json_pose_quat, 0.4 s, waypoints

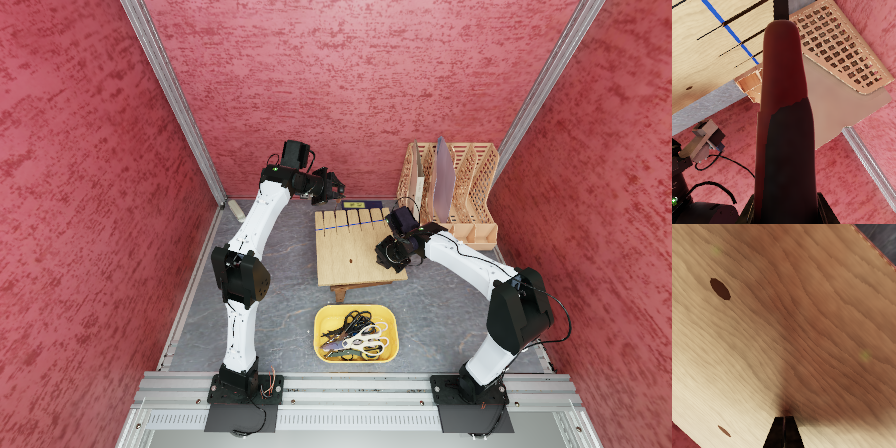R 339 -79 134, 24 36 -90, -67 -61 -43, 0. L 478 44 307, 31 -79 -53, 86 0 50, 31. Camera -121 62 885, 63 0 -77, 0 -100 0
{"right": {"position": [0.339, -0.079, 0.134], "rotation": [0.220, -0.896, 0.383, -0.040], "gripper": 0.000}, "left": {"position": [0.478, 0.044, 0.307], "rotation": [0.465, 0.694, 0.532, -0.135], "gripper": 0.031}}

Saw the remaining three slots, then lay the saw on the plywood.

{"right": {"position": [0.336, -0.080, 0.123], "rotation": [0.209, -0.898, 0.387, -0.027]}, "left": {"position": [0.465, 0.052, 0.327], "rotation": [0.487, 0.691, 0.519, -0.124], "gripper": 0.000}}
